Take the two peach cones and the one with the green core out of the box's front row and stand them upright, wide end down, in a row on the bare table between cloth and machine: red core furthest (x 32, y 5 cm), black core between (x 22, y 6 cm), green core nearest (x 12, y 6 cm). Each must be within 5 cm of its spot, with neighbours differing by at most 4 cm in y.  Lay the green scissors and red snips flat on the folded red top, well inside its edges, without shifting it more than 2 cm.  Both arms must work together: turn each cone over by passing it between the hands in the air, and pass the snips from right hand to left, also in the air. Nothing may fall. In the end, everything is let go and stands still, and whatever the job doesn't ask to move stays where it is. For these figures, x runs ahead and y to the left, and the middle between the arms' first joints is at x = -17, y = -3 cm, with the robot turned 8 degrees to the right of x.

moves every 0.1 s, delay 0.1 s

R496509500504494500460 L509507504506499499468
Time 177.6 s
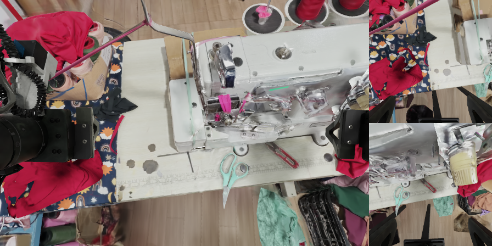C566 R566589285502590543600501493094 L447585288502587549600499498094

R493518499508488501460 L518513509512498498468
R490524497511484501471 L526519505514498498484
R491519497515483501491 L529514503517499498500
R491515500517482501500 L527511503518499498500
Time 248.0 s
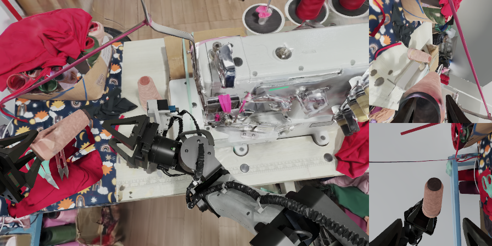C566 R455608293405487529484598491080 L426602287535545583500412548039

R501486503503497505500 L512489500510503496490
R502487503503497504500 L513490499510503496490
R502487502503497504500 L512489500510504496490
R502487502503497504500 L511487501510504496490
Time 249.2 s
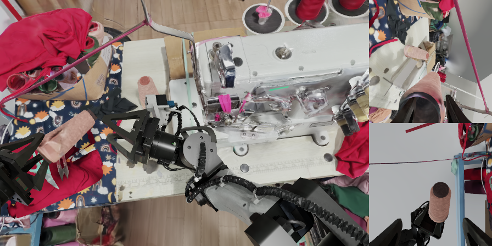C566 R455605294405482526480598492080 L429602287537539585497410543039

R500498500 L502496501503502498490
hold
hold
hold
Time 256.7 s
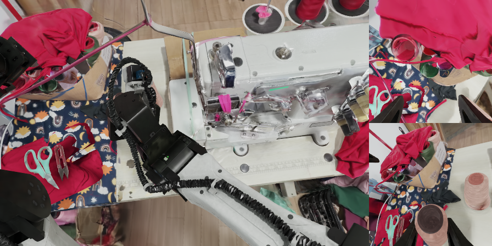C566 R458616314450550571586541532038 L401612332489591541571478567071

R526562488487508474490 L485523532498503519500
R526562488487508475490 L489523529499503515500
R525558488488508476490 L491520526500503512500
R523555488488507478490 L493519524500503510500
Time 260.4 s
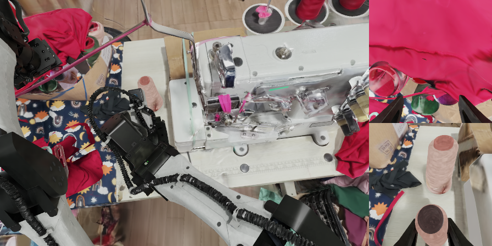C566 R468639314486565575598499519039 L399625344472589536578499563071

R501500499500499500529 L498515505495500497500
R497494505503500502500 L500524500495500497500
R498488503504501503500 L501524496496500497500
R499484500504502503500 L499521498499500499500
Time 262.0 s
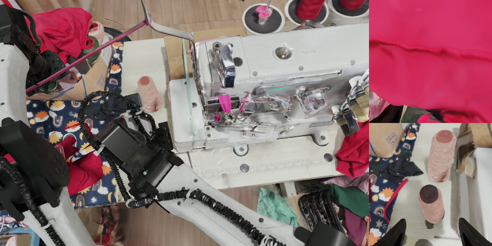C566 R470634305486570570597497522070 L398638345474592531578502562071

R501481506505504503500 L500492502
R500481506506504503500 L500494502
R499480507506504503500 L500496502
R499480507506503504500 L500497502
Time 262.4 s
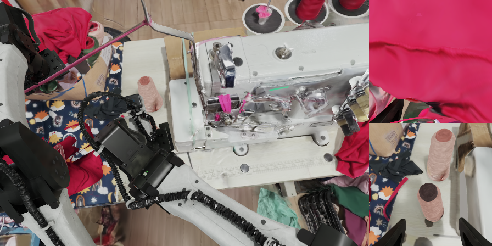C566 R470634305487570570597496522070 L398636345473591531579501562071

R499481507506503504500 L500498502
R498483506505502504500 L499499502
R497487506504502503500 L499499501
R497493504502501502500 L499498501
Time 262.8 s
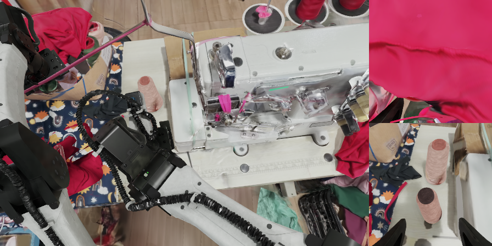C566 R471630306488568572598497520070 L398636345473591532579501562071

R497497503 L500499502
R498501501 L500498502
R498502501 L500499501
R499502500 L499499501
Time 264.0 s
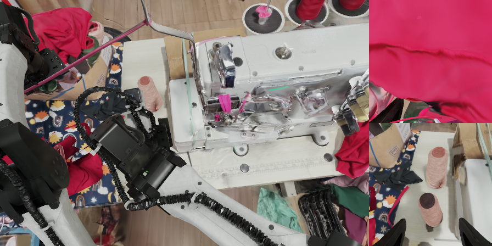C566 R470628307487566574598498519070 L398636345473591532579501562071

R493503498498498504500 L500500500500499500460
R491500494496497510500 L501492500501499500460
R489498490493495515500 L502485499502500501460
R490495486491494519500 L503470499505500502460
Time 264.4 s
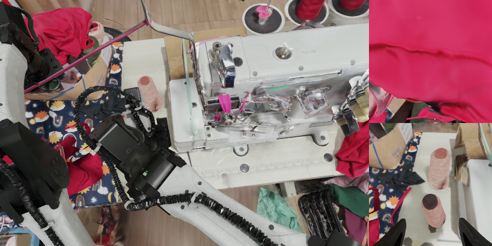C566 R468628307483566573598503519070 L398636345473591532579501562044

R493492483491493521500 L503456499509499503460
R496493484492494518500 L503455498509499503490
R498495487492495517500 L506454495511499502490
R498497488492496517500 L510459492511499501490
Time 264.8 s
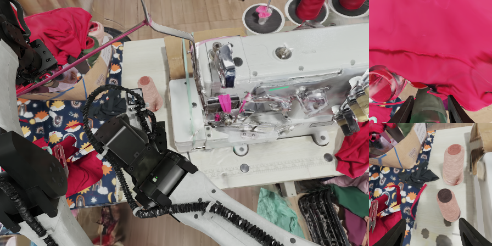C566 R465624303468566568595521524070 L398624345470587539578499562044

R499498486491495517500 L512462491511499500490
R500499489493496513500 L510475495508499500490
R499496489494496514500 L514477492509500497490
R499495489494495515500 L519482486508501494490
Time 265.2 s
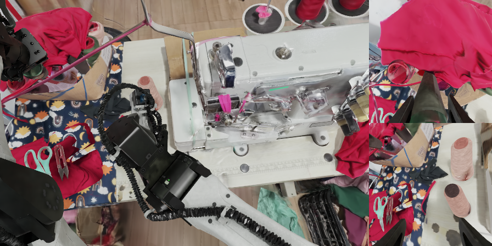C566 R464623300457564564590536524070 L400611341468582547577494563044

R500495487493495516500 L525481479508501492490
R500495490494496513500 L519481486508501494490
R498493490494495514510 L514472490509500492490
R497494488494495516510 L510469493510500489490
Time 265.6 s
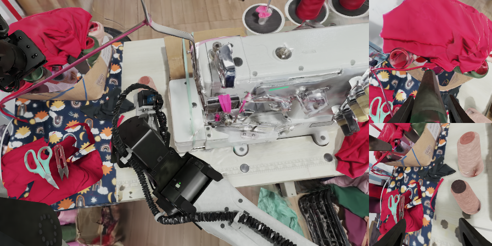C566 R463621298448561560585548524072 L406604334473580553577485562044

R499494487493494517506 L510467491509500486490
R498492487493494519500 L510460488509499483490
R496489488493494520500 L509452485509499482490
R495488488493494520500 L511454485508500482490
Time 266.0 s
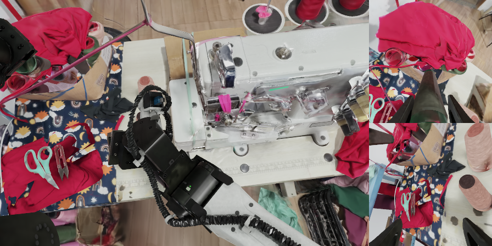C566 R462619296439556555576560523080 L408594333481577561574471560044

R495488487493493520500 L513459482507501480490
R495487487493492521500 L513468479505502478490
R497488487494493519500 L512479481503502479490
R497487488494492520500 L510484477502503478490
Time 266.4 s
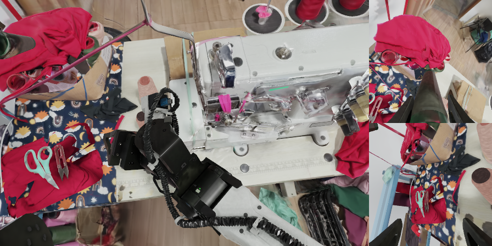C566 R460617293428548550564574521080 L410575328490570571569453556044

R496485488494492521500 L509489475502504477490
R497485489494493520500 L508493477502504478490
R497484489494492520500 L507497472502504478490
R498483489494492521500 L509496467504505478490
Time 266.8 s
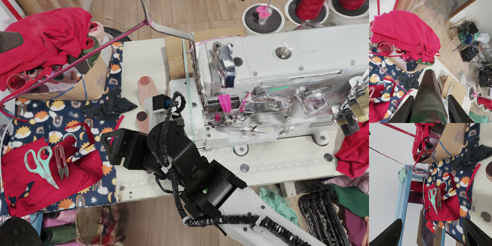C566 R459614292419538544550585517080 L409567319501567575560440553044

R499485490495492519500 L511494466505505480490
R499486491494492520500 L514498462505505480490
R498486492494491521500 L517504462506506480490
R499490493494492518500 L517510469504506481490
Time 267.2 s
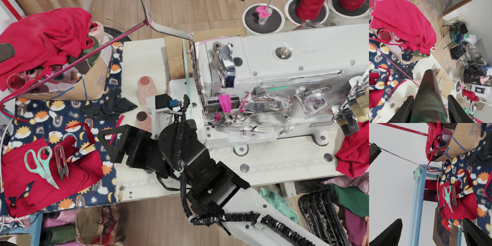C566 R458609291411524540532594514080 L409565307511562578548428550044

R499494495493492518500 L517519473505506480490
R499497495492491518500 L520525478507506479490
R500500496493492515500 L518525483506506482490
R501500497494492515500 L518523491509505484490
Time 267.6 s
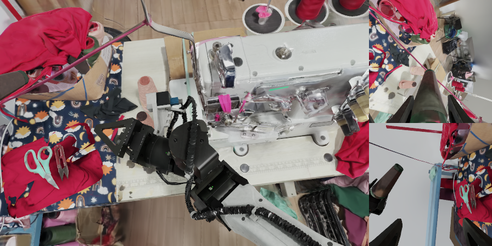C566 R456604291407509535514599509080 L413572296522558578532420550044

R501498496494492516500 L519523497511505485490
R502499497494492516500 L521529496510505483490
R503502498494493514500 L520529497510504483490
R503502498494493513500 L520528497510503483490
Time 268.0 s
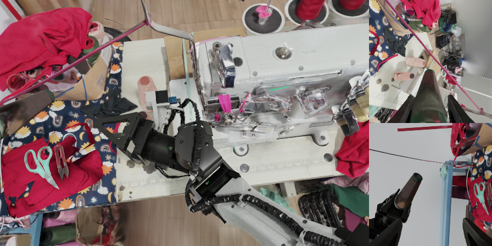C566 R455602292405496531497600504080 L420582292531551580522414547044

R504503498495493512500 L520528497509502482490
R504505498495494510500 L517520498508502485490
R504507498496495507500 L513515499507502487490
R503508498497496505500 L511512499506502488490
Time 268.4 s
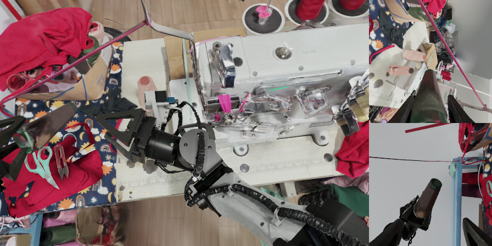C566 R455601294405487529485599498080 L426593290537544582511410543044

R503509498498496503500 L510512497504502488490
R503511499498496502500 L509511497504501488490
R503511499498497501500 L509509497503501489490
R503511500499497500500 L509508497503501490490
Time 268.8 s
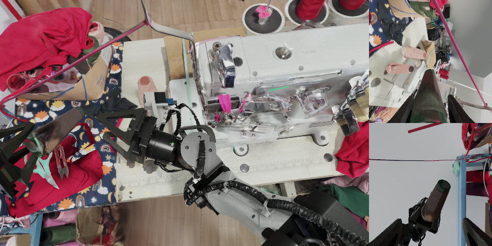C566 R454601294406483528481598495080 L428597289540541582506409542044

R503510500 L509506498503501491490
R503511500499497500500 L508507498503502490490
R502511501 L508507497503502490490
R502511501 L508506498502502490490
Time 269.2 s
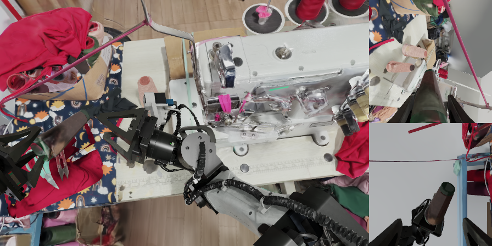C566 R455602294406482528479598494080 L429599288540539583503409542044

R502509500 L507505498502502491490
R503507500 L506503499503502492490
R503506500 L506501499503502493490
R503507500 L505501499503501493490
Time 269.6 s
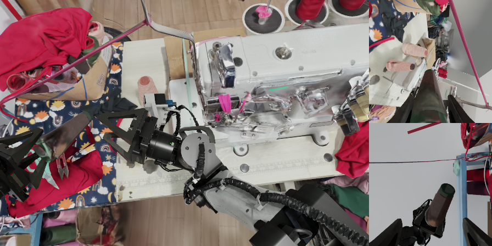C566 R454603294406482527479597493080 L429600288541539583501409542044

R502507500 L505501499503501493490
R501505499 L505501499502501493490
R500503498 L504500500502501493490
R500502499 L503499500501501495490
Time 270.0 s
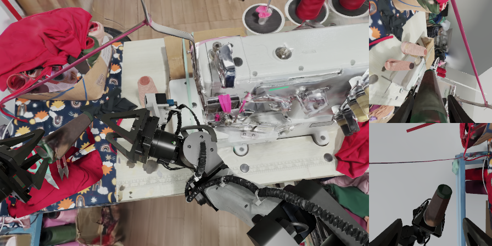C566 R455604294405482526480598493080 L430601287542536583500408540044

L502501500500501496490
R500502500 L501502500
R500502500 L500503500
L500504500
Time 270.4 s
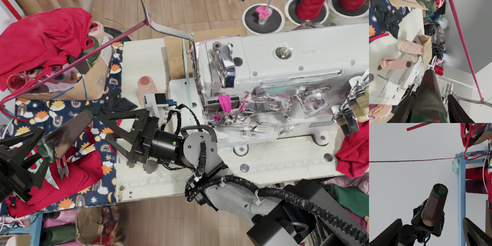C566 R455604294405482525479598493080 L431599288544534583498408538044

R501502500 L500504500
L500503500
R501502500 L500502500
hold
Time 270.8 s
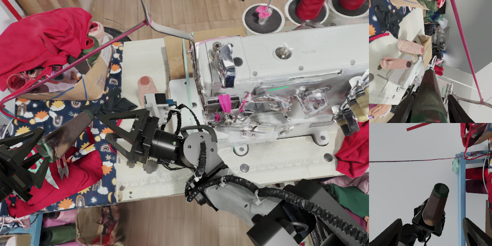C566 R455604294405482525479598493080 L431600288544534583497408539044

hold
R500502500
R500502500
R490500503 L501498500
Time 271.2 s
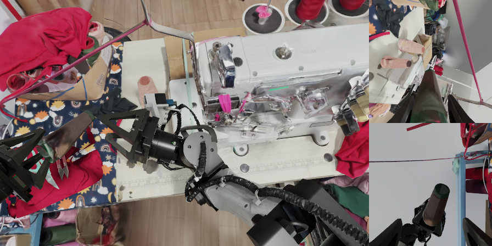C566 R455604294405482525479598493080 L431600288544534583496408540044

R482499507499502499500 L502497500501500500490
R481499508 L502496501
R478494509 L503496501
R478493507 L504495500
R478493507500501500500 L504495500
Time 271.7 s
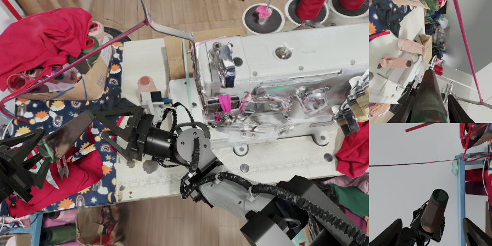C566 R452604296405482526480598493080 L431600288544534583495408540044

R480495507 L504494500501501500490
R482497506 L504494500
R483497505 L503494500
R483495504 L503493500
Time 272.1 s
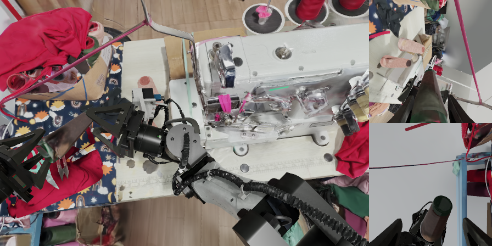C566 R448603297405482525480598493080 L431600288544534583494409540044

R484494504 L503493500
R485494504 L502493501
R487496504500501500460 L502493501503501502490
R489497503500501500460 L502493501503501502490
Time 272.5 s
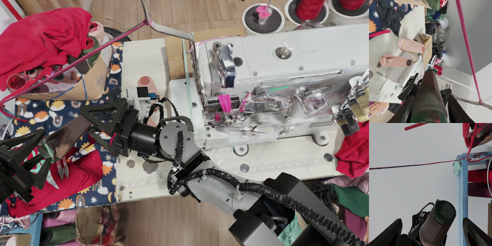C566 R445602297405482525480598493071 L431600287545534583494409541044

R491497503500501500460 L502494501502501502490
R492490502501501502460 L501497500
R492490502501501502463 L501497500
R493491502501501501463 L501498500
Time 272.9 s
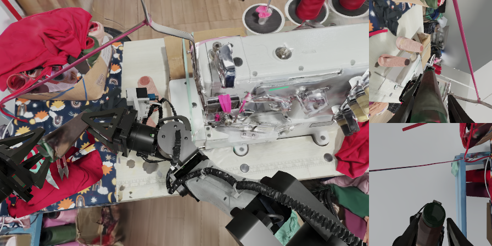C566 R444604298405483525481598492038 L431599288545532583494408539044

R493492501501501501463
R494495501 L502502499
R495497500 L502503499
R495497500 L502504499
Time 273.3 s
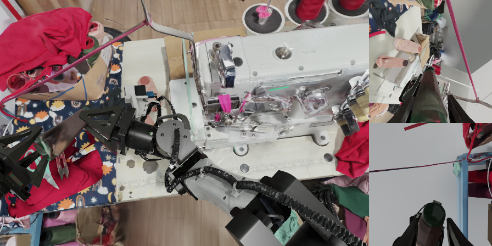C566 R444602298405482525480598493038 L431598288545532584495408538044

R496498500 L502504498
R496498500 L502504498
R496497500 L502504498
R496498500 L502504498
R496498500 L503504498
R496498500 L503505498
R497499500 L503505498
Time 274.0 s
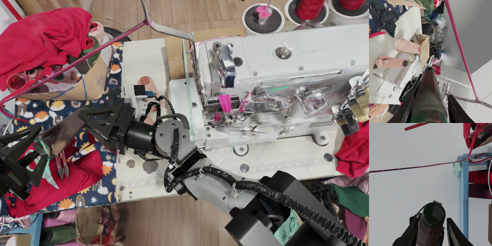C566 R444602298405482525480598493038 L431597288544532584495408538044

R497499500 L503505498
R497499500 L503505498
R497499499 L503505498
R497499499 L503505498
R497499499 L503505498
R497499500 L503505498
R497499500 L503505498
R497499499 L503505498
R496499497500499500490 L503505498499500500537
R496499494501497499490 L503505498499500500537
R506505503503499497490 L503506498499500500531
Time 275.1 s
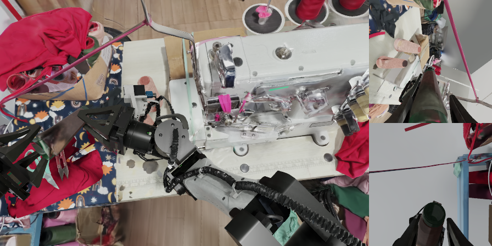C566 R443602298405482525480598493038 L431597288544532584496407537063

R522511515506501495490 L500508498
R526512517506502494490 L498510499497499497500
R524516510509502489490 L496505497498500498500
R518520498511500484490 L493499495499500500500
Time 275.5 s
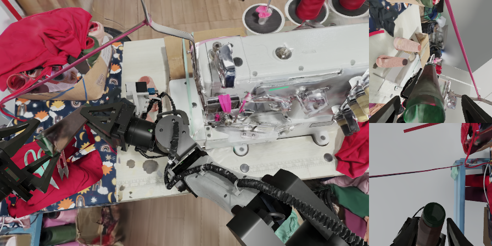C566 R445604302405485528484599497038 L433597288545532583497407537079

R513522486513498479490 L491494494
R514518481514498477490 L487488494
R516510479516498478490 L486484494
R517508481517499478490 L487485493
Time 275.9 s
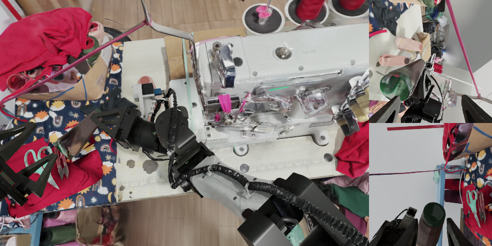C566 R447612301404503529505600506038 L431596286545533583498408538079

R517513481516499478490 L487485493500500498500
R516518482515500477490 L488485494499499496500
R518520484514500476490 L491488496500499496500
R519519485514501476490 L495492498500499496500
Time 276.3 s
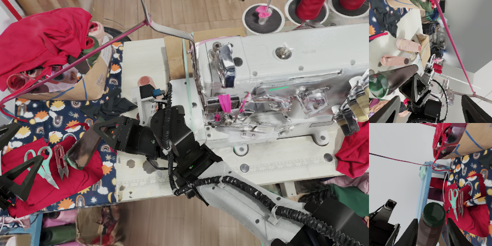C566 R449616297407519530526594521038 L427593284545534583499408539079

R521516487515501476490 L497495499500500497500
R522514488515501477490 L496495501
R523513489515501477490 L495495501
R524512491515502478490 L494495502
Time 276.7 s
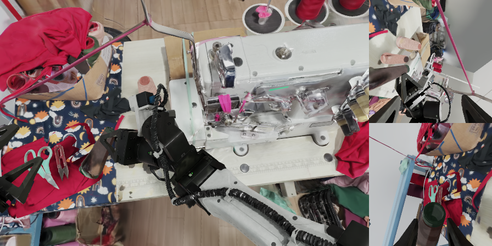C566 R452622294414538535549581532038 L428592283546534582498408539079

R524510492515502478490 L495496501
R525509493515502478490 L497497501
R526508495515502478490 L499497500
R527506496515502478490 L500498500
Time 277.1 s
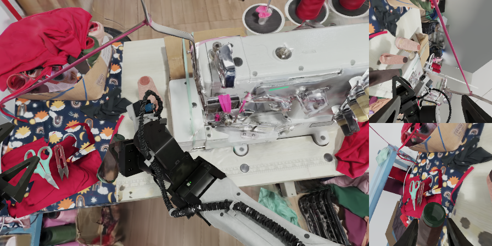C566 R456627292425552542567562541038 L426592283546533582496408539079

R527505498515502479490
R527503499516502479490
R527502500516502479490
R528502500516502479490
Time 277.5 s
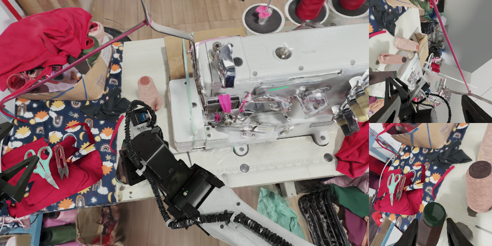C566 R461631291439562550579539548038 L426591283546533583496408539079

R528501500515502480490
R528501500515503480490
R523502499514502484490
R519503498512502487490
